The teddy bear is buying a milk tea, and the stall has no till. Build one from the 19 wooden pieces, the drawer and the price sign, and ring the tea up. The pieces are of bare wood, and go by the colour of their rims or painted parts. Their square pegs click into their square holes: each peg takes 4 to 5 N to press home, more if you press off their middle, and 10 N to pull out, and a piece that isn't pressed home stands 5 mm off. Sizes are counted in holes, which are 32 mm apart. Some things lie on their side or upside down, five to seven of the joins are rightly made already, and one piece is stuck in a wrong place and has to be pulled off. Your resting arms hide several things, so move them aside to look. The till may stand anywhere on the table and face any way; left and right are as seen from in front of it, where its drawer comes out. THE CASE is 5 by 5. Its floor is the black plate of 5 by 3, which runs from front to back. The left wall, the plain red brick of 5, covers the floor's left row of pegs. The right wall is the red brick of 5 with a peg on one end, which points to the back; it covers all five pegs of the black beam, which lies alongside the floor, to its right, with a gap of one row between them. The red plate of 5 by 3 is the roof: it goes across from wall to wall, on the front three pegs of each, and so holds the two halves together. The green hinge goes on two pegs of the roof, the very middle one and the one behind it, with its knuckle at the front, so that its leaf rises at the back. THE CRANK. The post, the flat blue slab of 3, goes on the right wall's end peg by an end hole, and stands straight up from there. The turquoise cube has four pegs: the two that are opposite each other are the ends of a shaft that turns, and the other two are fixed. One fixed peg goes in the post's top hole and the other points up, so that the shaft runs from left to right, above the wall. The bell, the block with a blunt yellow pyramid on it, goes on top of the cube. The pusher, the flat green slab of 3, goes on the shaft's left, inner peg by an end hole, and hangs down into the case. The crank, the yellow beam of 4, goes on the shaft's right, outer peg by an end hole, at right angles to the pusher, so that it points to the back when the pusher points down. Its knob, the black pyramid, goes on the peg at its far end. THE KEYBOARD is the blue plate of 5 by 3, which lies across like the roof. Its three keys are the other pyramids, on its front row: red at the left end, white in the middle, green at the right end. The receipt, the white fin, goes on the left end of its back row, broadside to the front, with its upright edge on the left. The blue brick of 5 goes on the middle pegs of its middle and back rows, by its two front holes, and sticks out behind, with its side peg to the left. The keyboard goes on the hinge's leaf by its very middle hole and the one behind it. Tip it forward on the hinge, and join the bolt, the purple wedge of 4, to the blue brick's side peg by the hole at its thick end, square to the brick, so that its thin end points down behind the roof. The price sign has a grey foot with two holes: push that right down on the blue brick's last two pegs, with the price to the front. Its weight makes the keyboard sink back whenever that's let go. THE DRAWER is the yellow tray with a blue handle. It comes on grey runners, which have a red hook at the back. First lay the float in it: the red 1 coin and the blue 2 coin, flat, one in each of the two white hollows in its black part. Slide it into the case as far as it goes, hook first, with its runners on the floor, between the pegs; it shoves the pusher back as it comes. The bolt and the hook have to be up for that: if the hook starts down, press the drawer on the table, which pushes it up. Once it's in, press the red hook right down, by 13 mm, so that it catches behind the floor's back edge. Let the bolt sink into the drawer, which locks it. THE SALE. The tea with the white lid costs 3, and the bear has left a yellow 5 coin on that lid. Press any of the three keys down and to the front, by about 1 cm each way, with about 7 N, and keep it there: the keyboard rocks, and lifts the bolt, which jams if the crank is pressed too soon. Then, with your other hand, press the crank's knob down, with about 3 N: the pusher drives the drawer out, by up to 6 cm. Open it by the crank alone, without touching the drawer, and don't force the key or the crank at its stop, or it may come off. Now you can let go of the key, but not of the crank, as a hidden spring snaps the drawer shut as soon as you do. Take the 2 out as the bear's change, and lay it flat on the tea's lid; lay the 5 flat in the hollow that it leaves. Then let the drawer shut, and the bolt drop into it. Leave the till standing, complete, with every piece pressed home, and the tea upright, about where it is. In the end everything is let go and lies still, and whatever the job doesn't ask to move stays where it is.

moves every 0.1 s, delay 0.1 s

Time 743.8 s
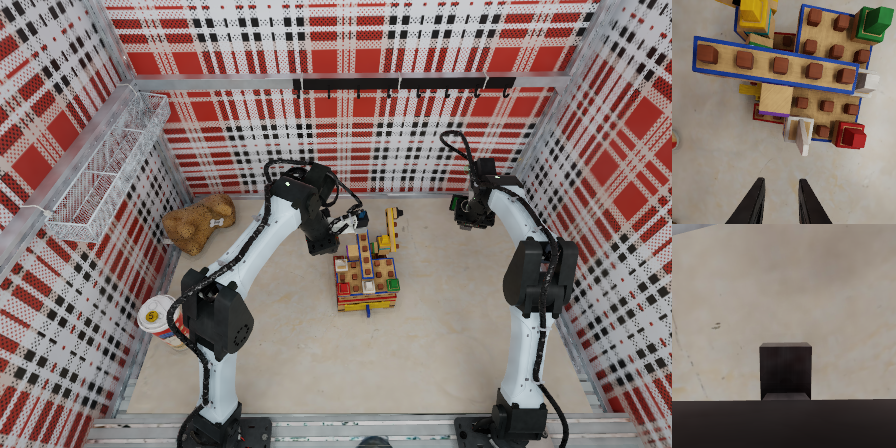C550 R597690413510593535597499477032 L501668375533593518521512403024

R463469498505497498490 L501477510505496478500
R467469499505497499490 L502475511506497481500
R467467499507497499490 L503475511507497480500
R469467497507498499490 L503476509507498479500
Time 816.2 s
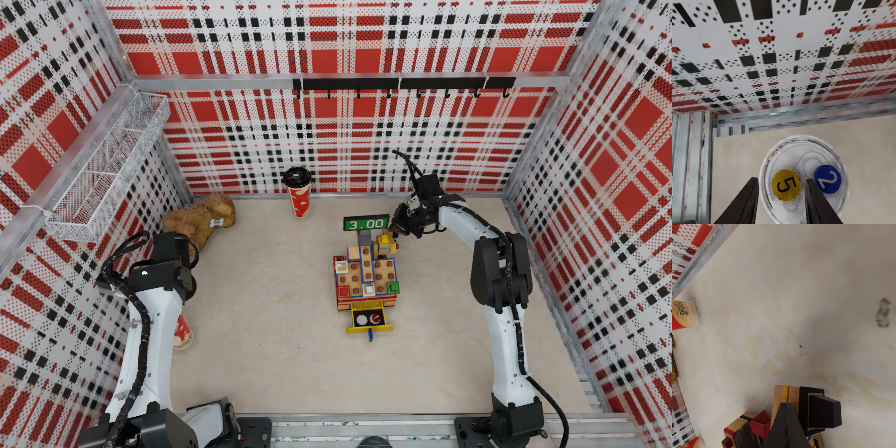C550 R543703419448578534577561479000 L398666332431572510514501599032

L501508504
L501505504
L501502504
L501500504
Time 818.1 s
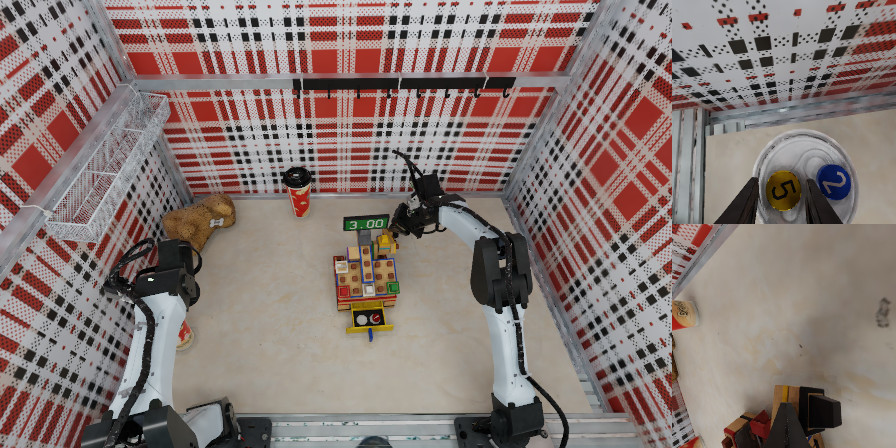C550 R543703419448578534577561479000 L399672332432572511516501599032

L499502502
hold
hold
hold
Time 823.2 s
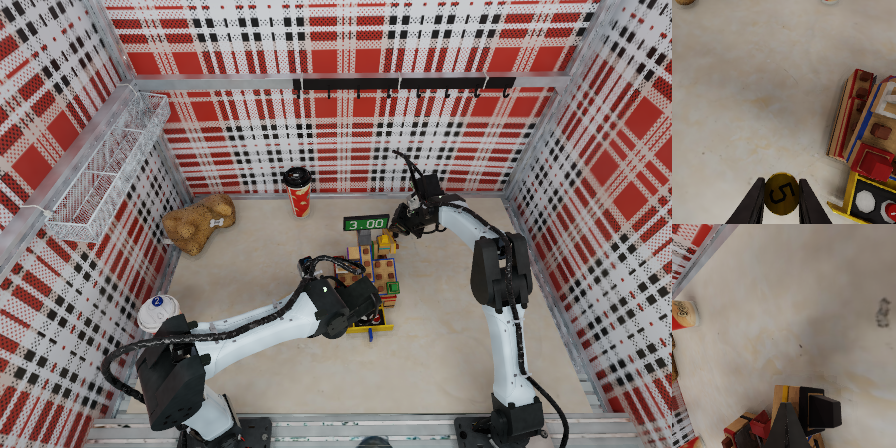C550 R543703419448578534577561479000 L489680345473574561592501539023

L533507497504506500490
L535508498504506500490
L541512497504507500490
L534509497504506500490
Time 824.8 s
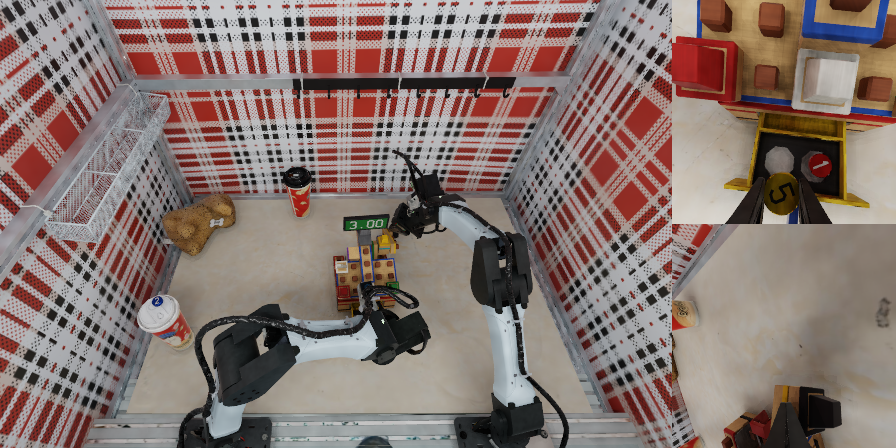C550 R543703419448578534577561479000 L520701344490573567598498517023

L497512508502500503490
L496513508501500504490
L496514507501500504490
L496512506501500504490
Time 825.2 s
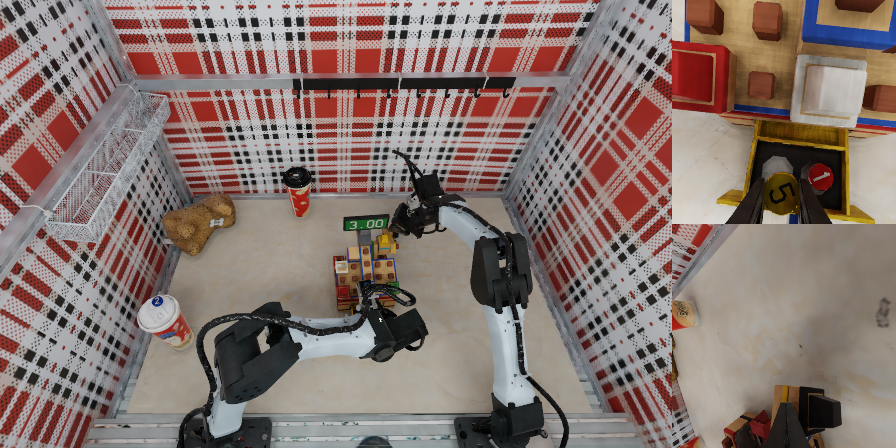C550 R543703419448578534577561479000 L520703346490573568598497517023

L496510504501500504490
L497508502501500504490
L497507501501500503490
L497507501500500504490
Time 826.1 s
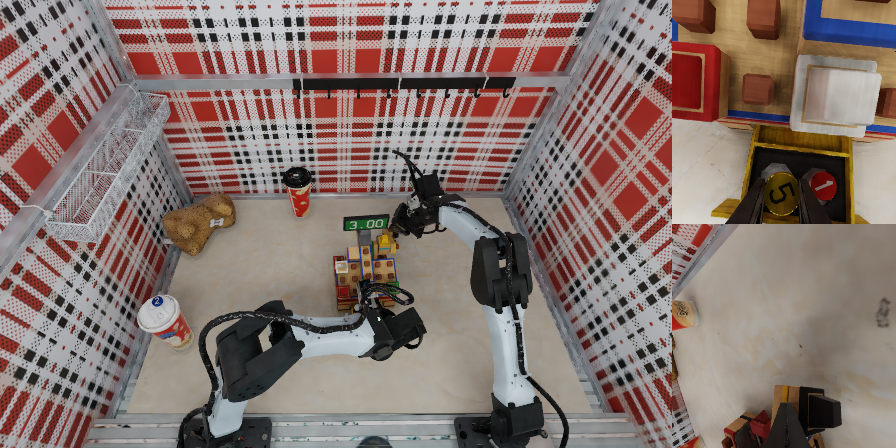C550 R543703419448578534577561479000 L520704347490573568599498517024

L498505501
L498505501501499503490
L497505501500499503490
L497505501501499503490
L497505501501499503490
L497505501501499503490
L497505501500499503490
L497505501500499503490
L497504501501499503490
L498503501
L498503501
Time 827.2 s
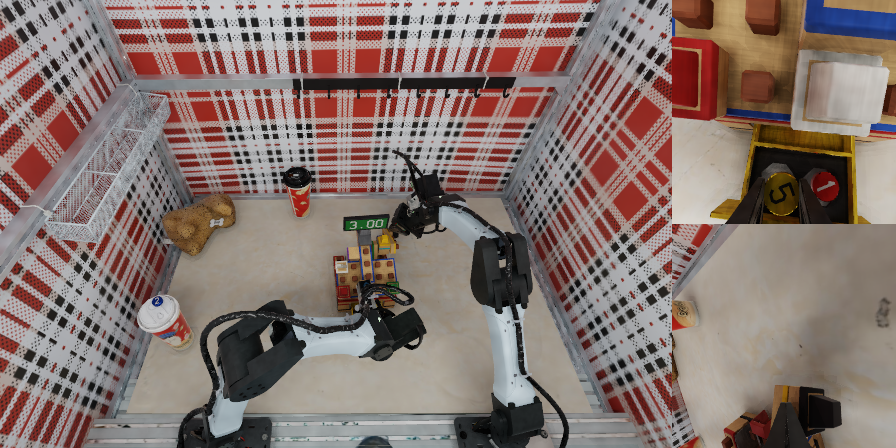C550 R543703419448578534577561479000 L520705347490573568599498517024

L497503501
L497503501
L497503501
L497503501
L497503501
L498502501
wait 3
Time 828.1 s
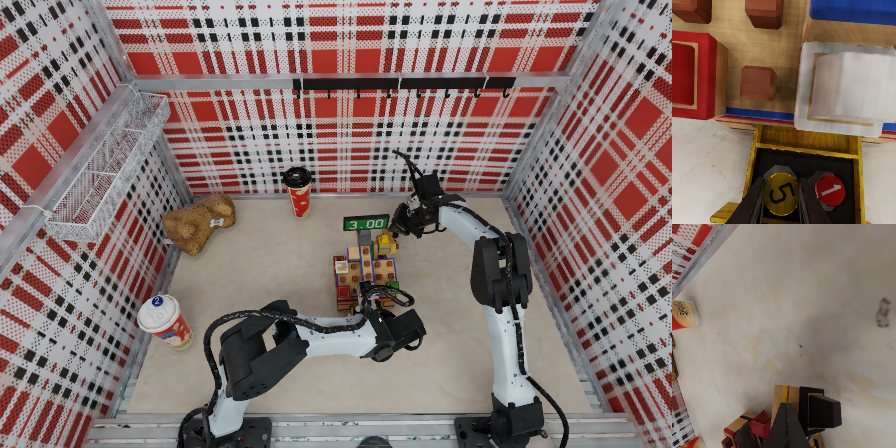C550 R543703419448578534577561479000 L519706348488572568599500517024

hold
L500499500
L500500500
L500502500
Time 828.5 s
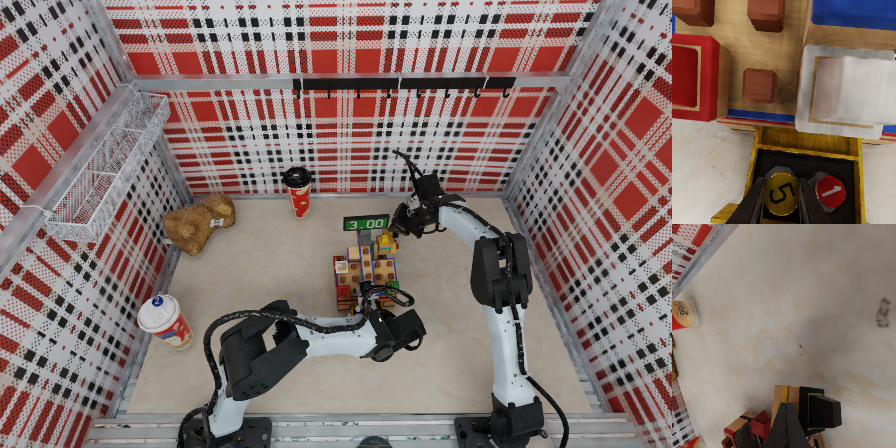C550 R543703419448578534577561479000 L519706348488572569598500517024

L499504500
L499505501
L499506501
L498507500
L497507500
L497506500
L497504500
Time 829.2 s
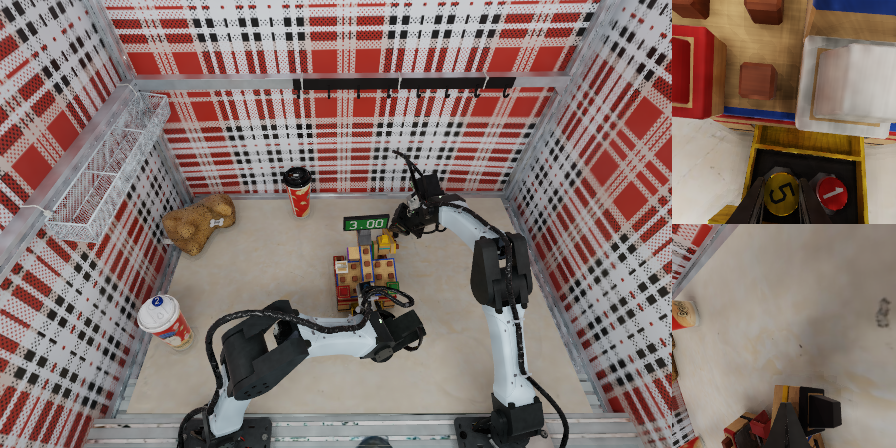C550 R544703419448578534577561479000 L519707348488572569598500517024

L498504500
L497504500
L497503500
L497504500
L497503500
L497503501
L497503501
L497503500
L498503500
L498503500
L498503500
L498503500
L498503500
L498503500
L498503500
L499502500
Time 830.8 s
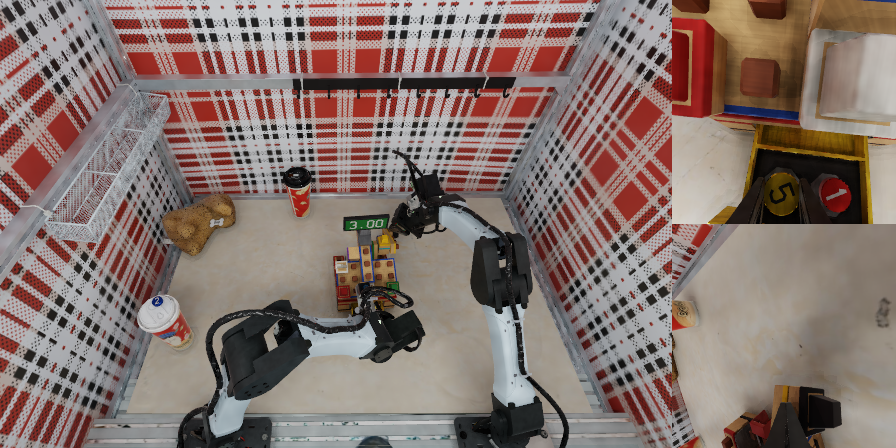C550 R544703419448578534577561479000 L519707348488572569598500518024

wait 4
L500501500
L500502500
L500503501
L500504501
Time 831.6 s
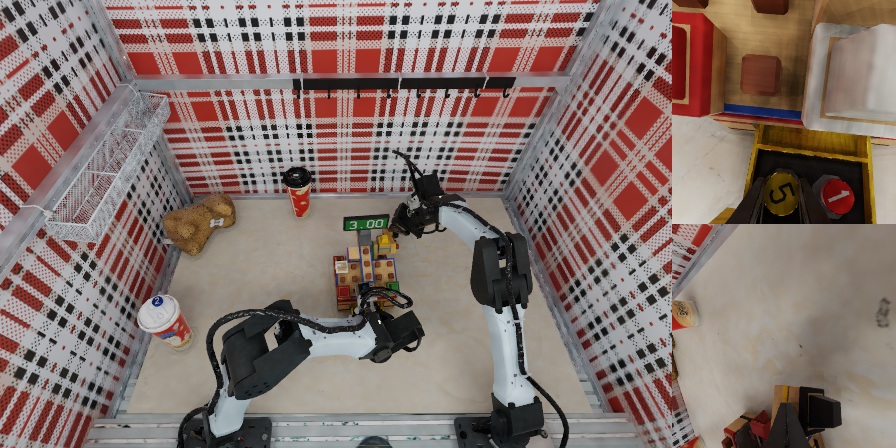C550 R544703419448578534577561479000 L519708348488572569598500518024

L501503501
L501502500
hold
hold
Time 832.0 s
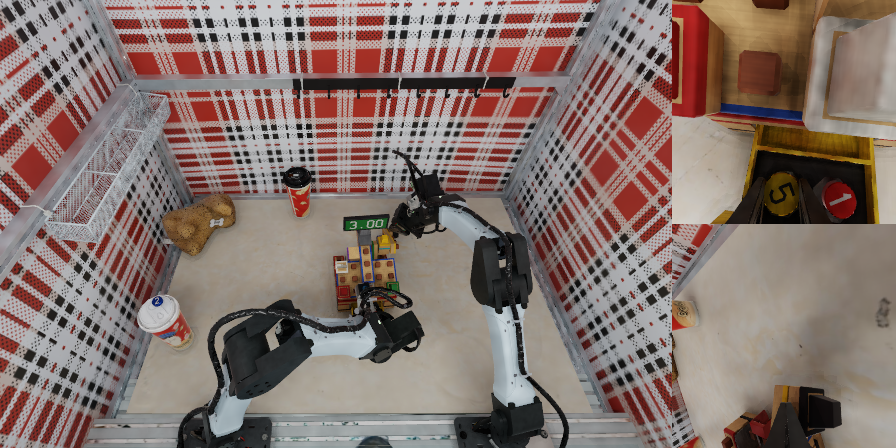C550 R544703419448578534577561479000 L519709348487571569598500518024

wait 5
L500501499499500500514
L500502499499500500507
hold
hold
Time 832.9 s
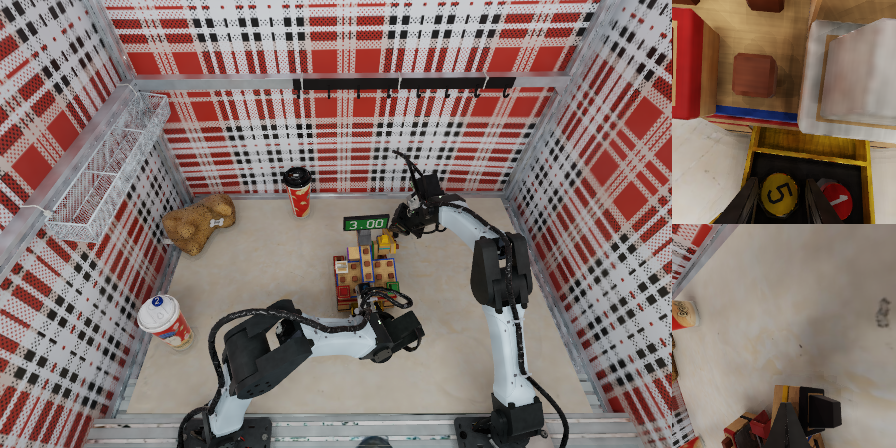C550 R544703419448578534577561479000 L519708349488571570598499518031

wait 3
L501494496
L502486493500500500500
L501476487
L502466483
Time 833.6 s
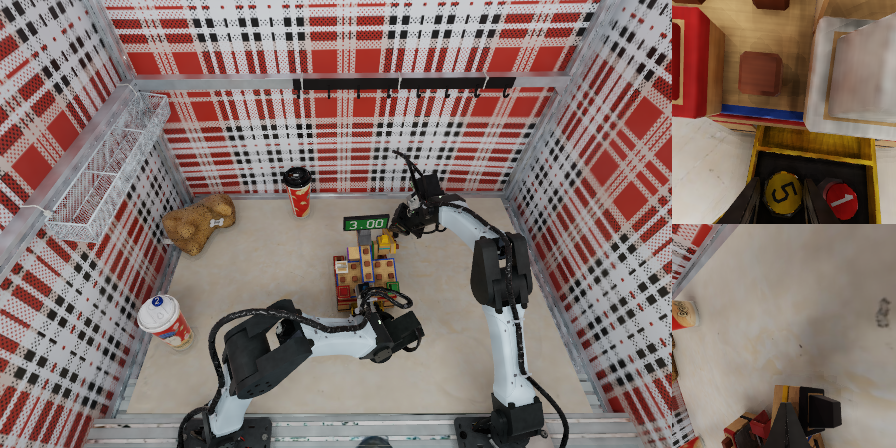C550 R544703419448578534577561479000 L518708348487571569598501518031

L500460477
L498455475502500497500
L496457477502499496500
L495462481503499496500
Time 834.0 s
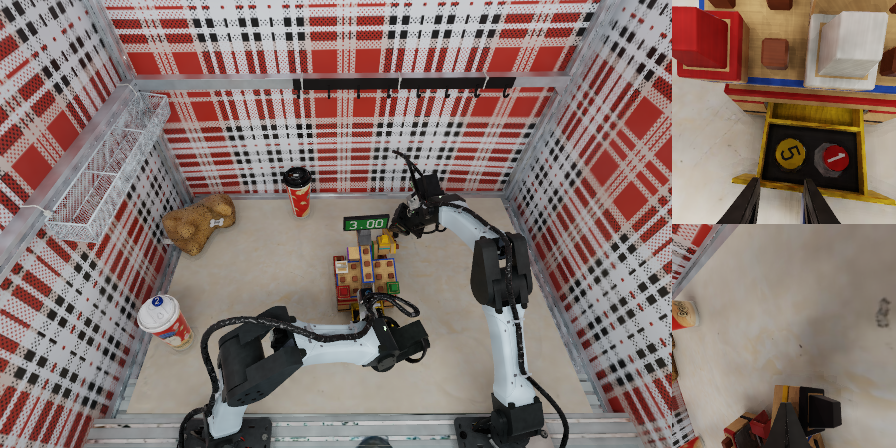C550 R544703419448578534577561479000 L518703341486572568599504516030

L495471489503498497500
L497477495503498497500
L499480499503498497500
L501480501504499496500
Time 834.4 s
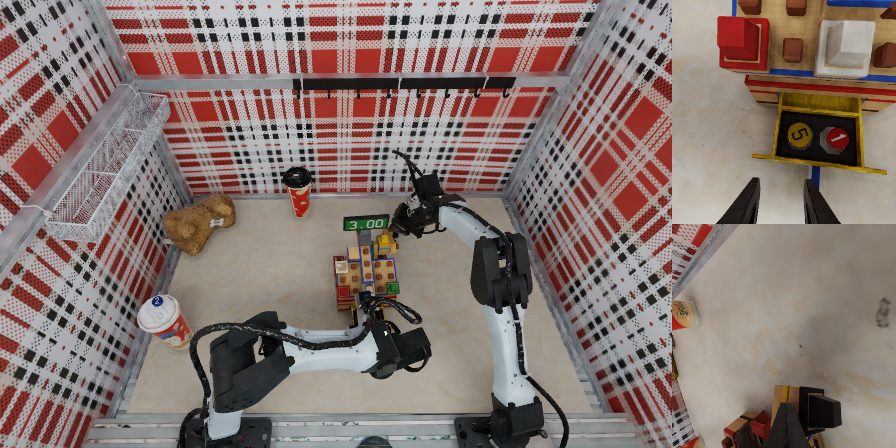C550 R544703419448578534577561479000 L517699337485573567598504517030

L503480501504499495500
L503480501504500495500
L503480501504500495500
L503480501504500495500
L503480501504500495500
L503480501504500495500
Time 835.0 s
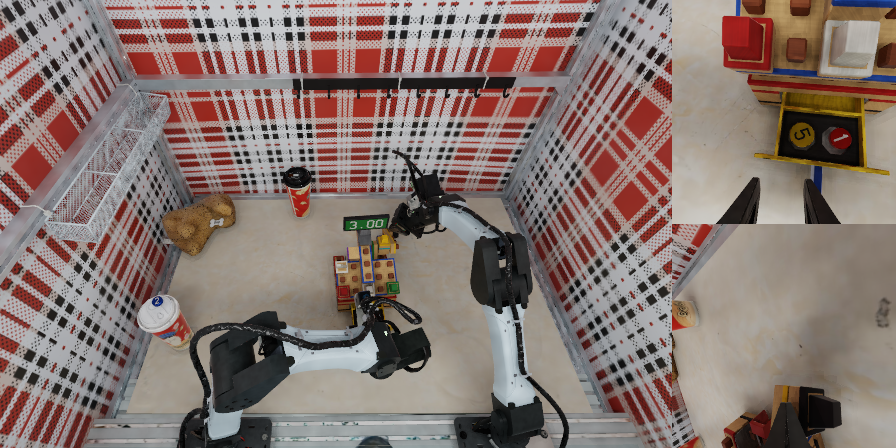C550 R544703419448578534577561479000 L516699337485573567598504517030

L503482501503500496500
L502488501503500498500
L501495502
L500498501
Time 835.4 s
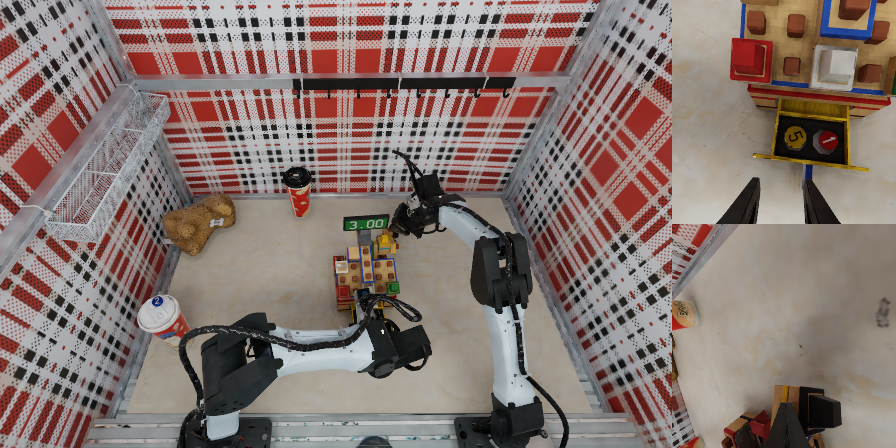C550 R544703419448578534577561479000 L517695337488572568599500517030

L500498501
L500498501
L500498501
hold
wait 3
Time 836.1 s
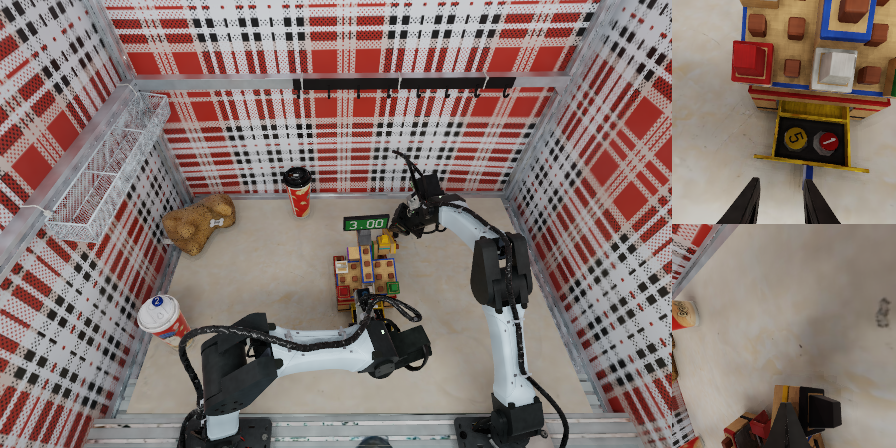C550 R544703419448578534577561479000 L517694337488571569598500517030

R502494500
R504488500501501500500
R504482501503501500500
R504477502505501501500
R503471502507501501500
R501465502508501501500
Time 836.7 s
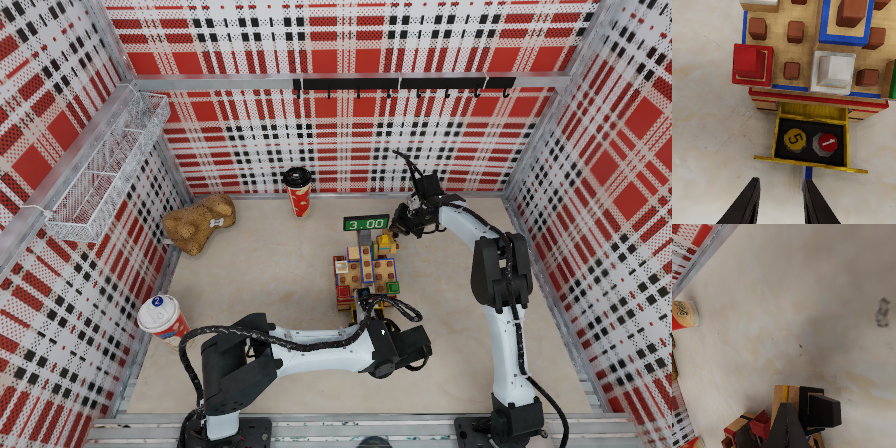C550 R544703419448578534577561479000 L517694337488571569598500517030

R501461502510500501500
R500458503511500502500
R499454504513500502500
R498450506515500502500
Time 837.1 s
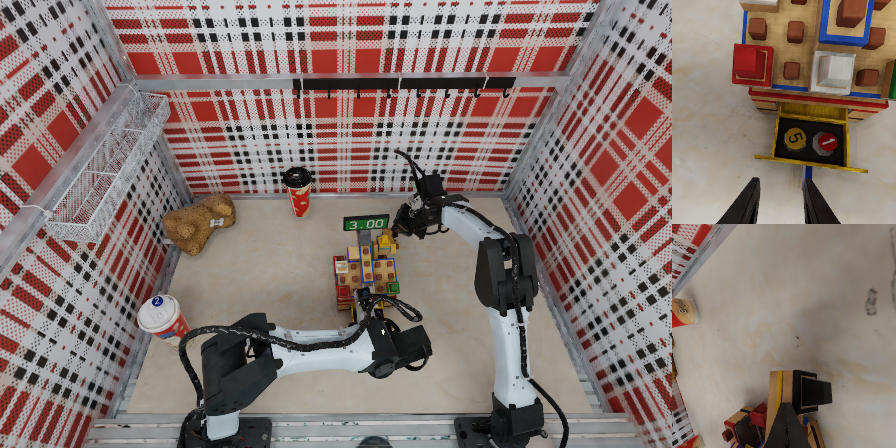C550 R545701416449579534577559478000 L517694337488571569598500517030

R497448507517500503500
R497446509519500503500
R497445510520500504500
R496445509520499504500
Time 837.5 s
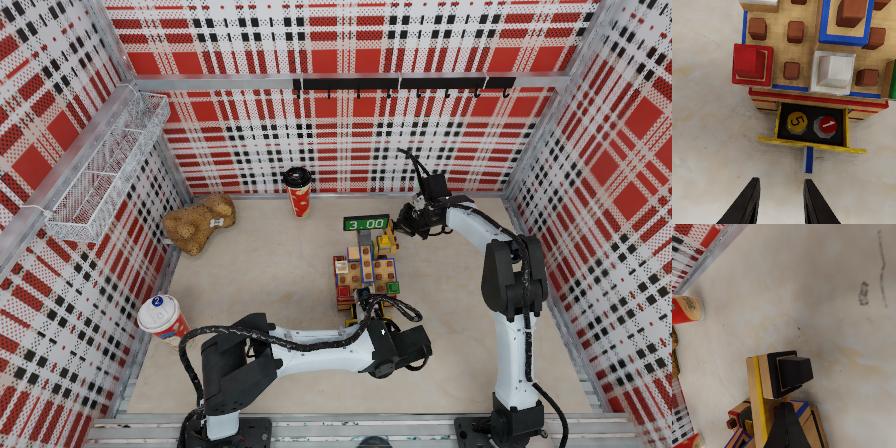C550 R546696414450578538578560479000 L517694337488571569598500517030

R495447506519499504500
R495448504519499504500
R495448503519499504500
R494448501519498504500
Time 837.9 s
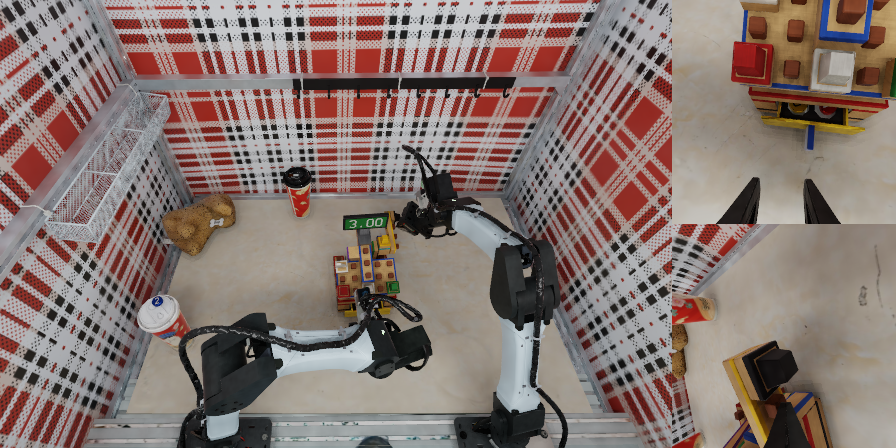C550 R547691411450575543577561483000 L517694337488571569598500517030

R495444505518498504500
R496438509518498504500
R502432510518498504500
R508430507516499503500
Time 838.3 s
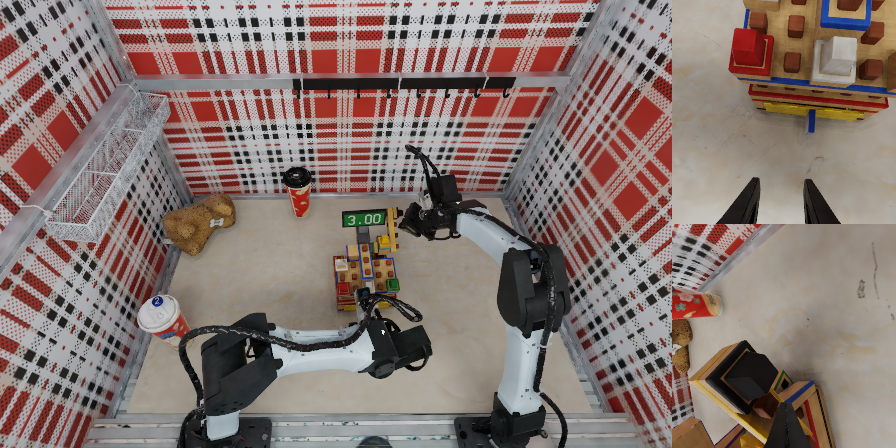C550 R548687408450574544577562484000 L517694337488571569598500517030

R516426503516499504500
R523423500516499504500
R522430499515498504500
R515440499514497503500
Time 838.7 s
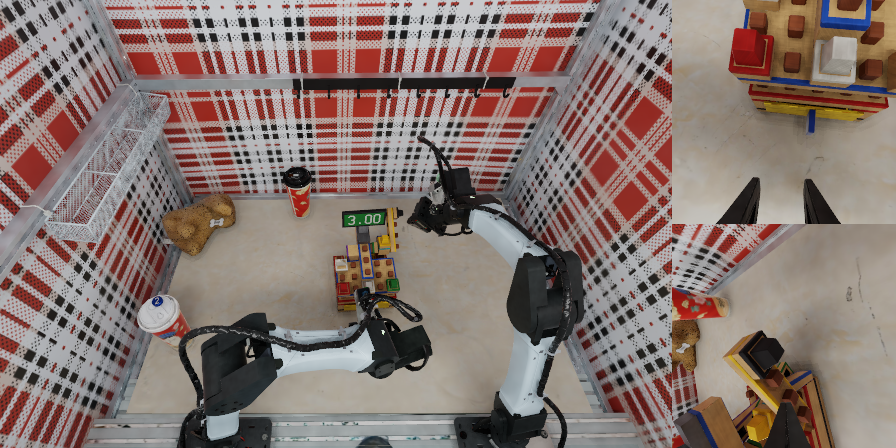C550 R554679406450573546577562484000 L517694337488571569598500517030

R507449500514496503500
R504455501513496503500
R502454502514496503500
R504455503514497503500
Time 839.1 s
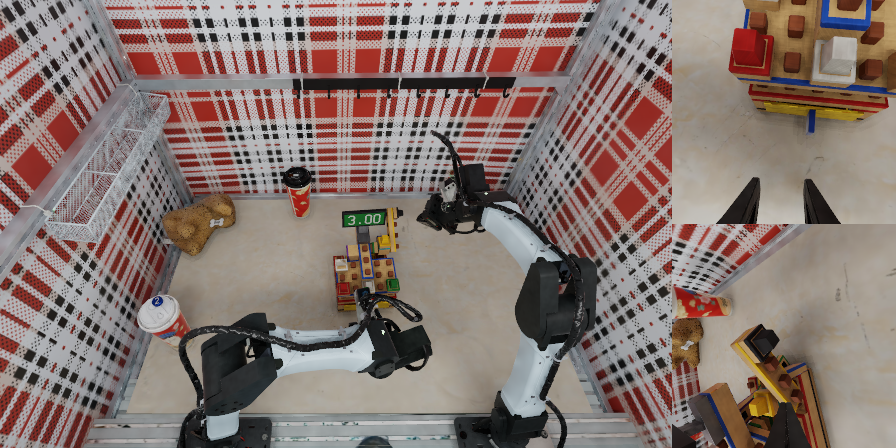C550 R558675404450573546577562485000 L517694337488571569598500517030

R504455503514497503500
R504456503514497503500
R503457503514498503500
R501459505514498503500
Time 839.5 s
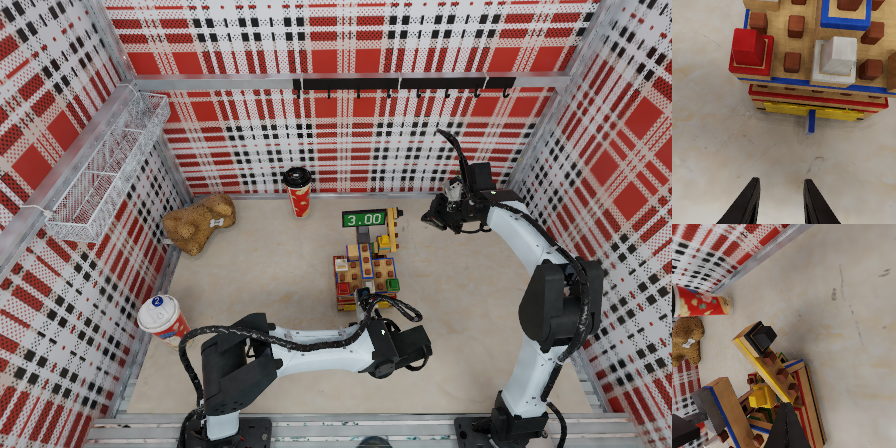C550 R561673403450573546577562485000 L517694337488571569598500517030

R498461505514498503500
R497463506513497503500
R497465506513497503500
R497464507513498503500
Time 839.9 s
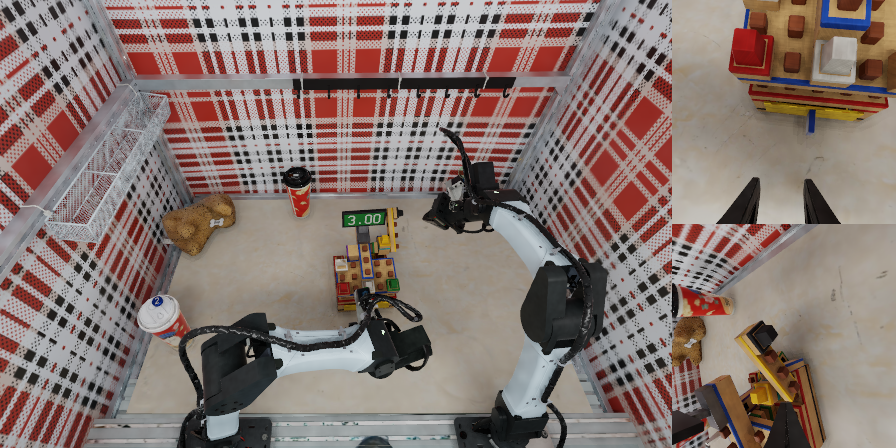C550 R561672402449573546577562485000 L517694337488571569598500517030

R498464508513498503500
R498464508513498503500
R498464508513498503500
R497464508513498503500
R497464508513498503500
R498465508513498503500
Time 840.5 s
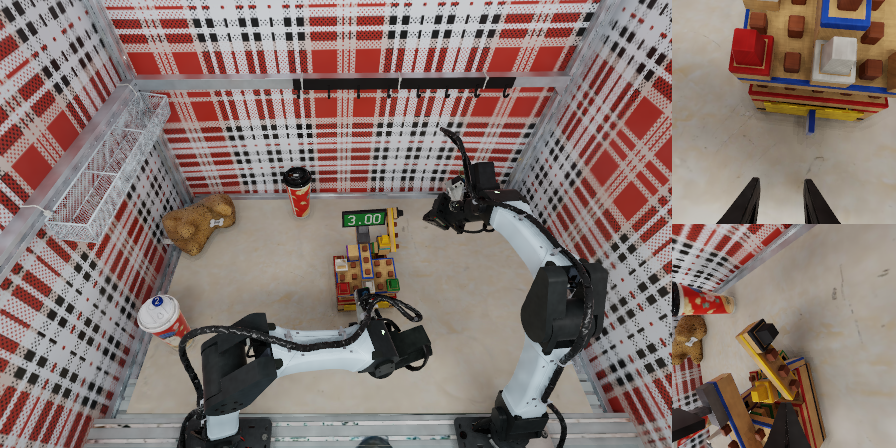C550 R561671402449572546576563486000 L517694337488571569598500517030

R498468509513499502500
R498469509512499502500
R498470509512499502500
R498471509512499502500
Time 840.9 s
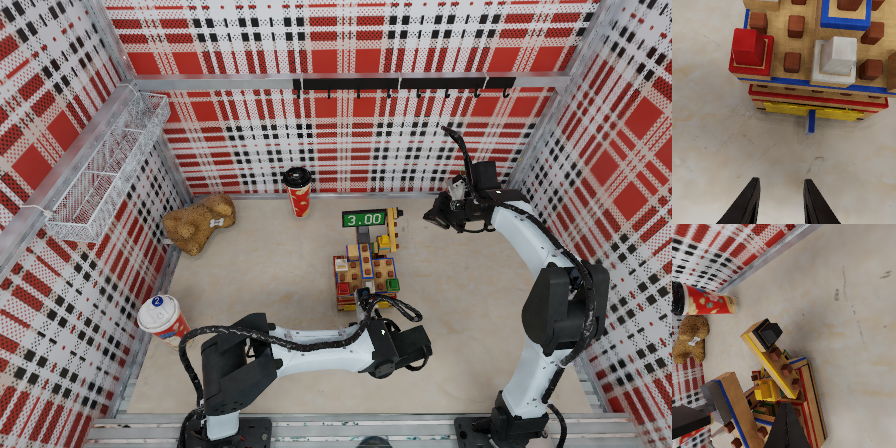C550 R561670402448572547576563487000 L517694337488571569598500517030

R498471509512499502500
R498471509512499502500
R498471509512499502500
R498471509512499502500
R498474508511499502500
R499482507508499501500
R499492505504499500500
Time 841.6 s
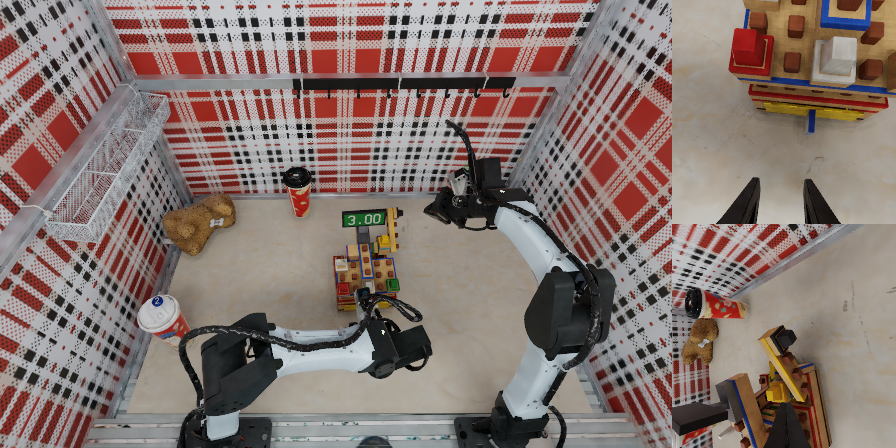C550 R561664403447567552575565492000 L517694337488571569598500517030

R500498504
R500499503
R500499503
R500499503501500500540
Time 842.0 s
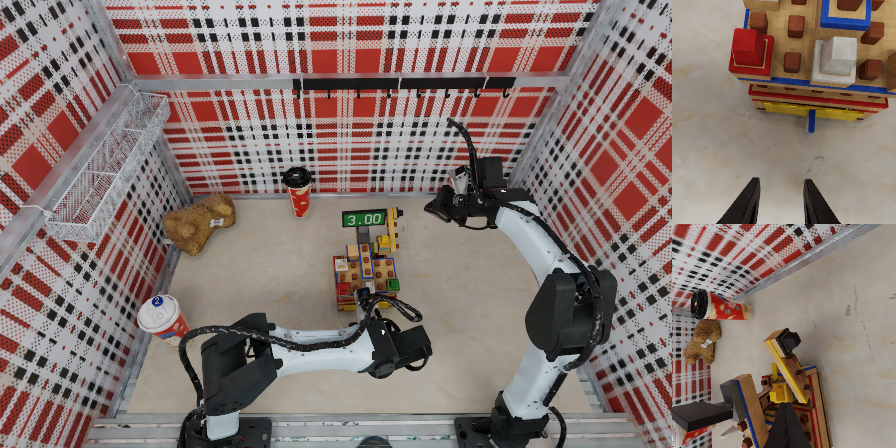C550 R561663403447566553575565494000 L517694337488571569598500517030

R500499503501500500540
R500499503501500500531
R500499503501500500507
R500499503
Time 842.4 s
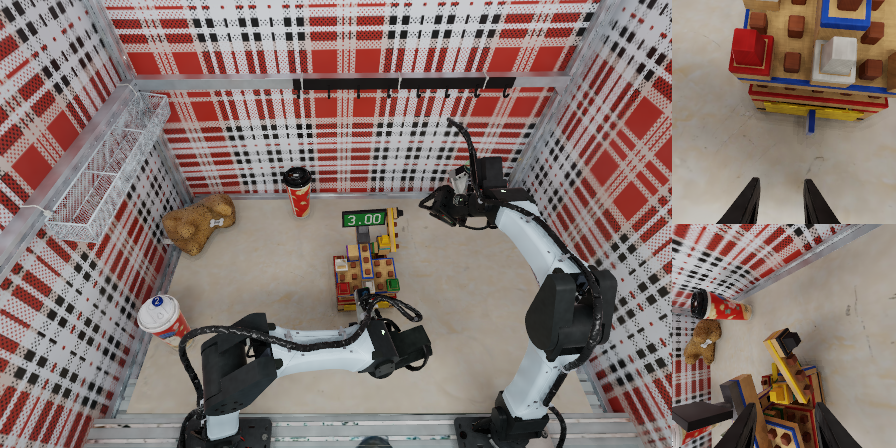C550 R561663403447566553575565494043 L517694337488571569598500517030

R500499503
R500499503
R500500503
R500500502
R500500502
R500500502
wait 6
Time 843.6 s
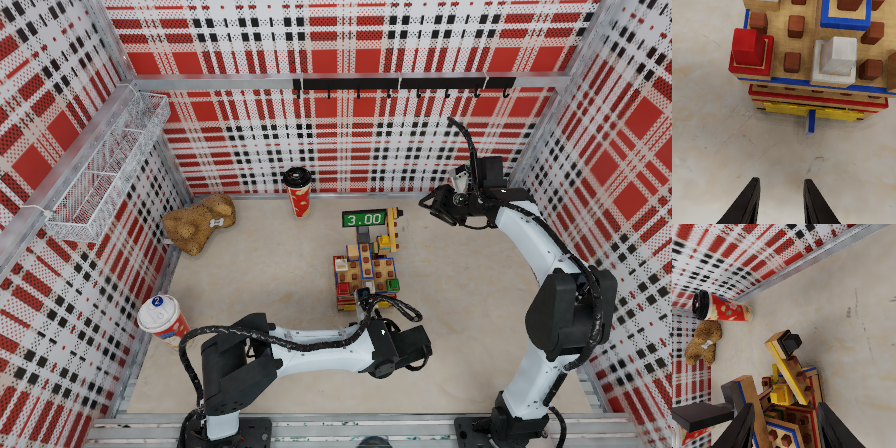C550 R561662404447565554575566495045 L517694337488571569598500517030

R500502501
R500503501
R499503501
R499503501
R500503500
R500504500
R500504500
R500504500
R500504500
R499504500
R499504500
R500504500
R499504500
R499504500
R500504500
R500504500
R499504500
R499504500
R499504500
R499504500
R499504500
R499504500
R500504500
R500503500
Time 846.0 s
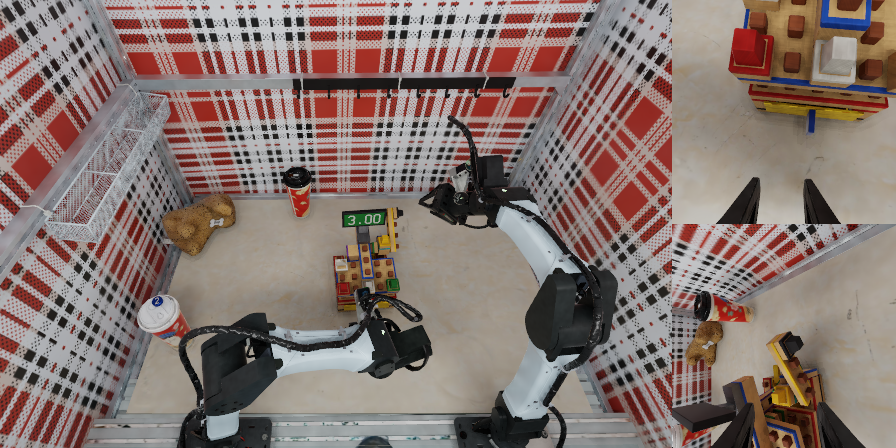C550 R561662404447565554575566495045 L517694337488571569598500517030

R500503500
hold
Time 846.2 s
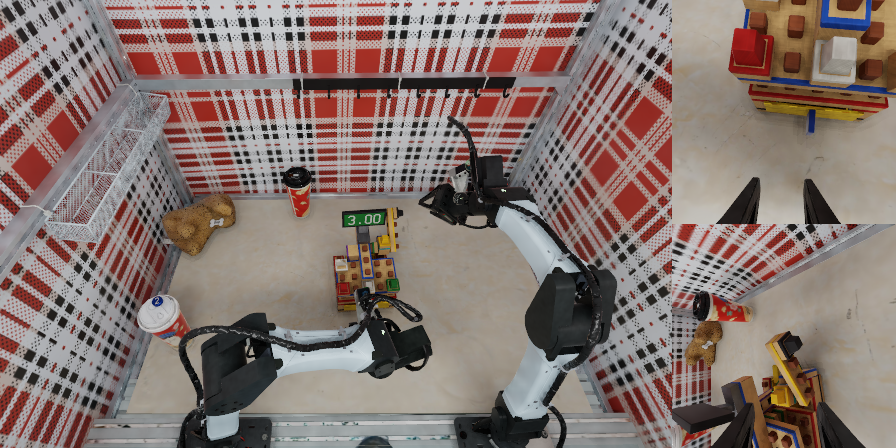C550 R561662404447565554575566495045 L517694337488571569598500517030

done
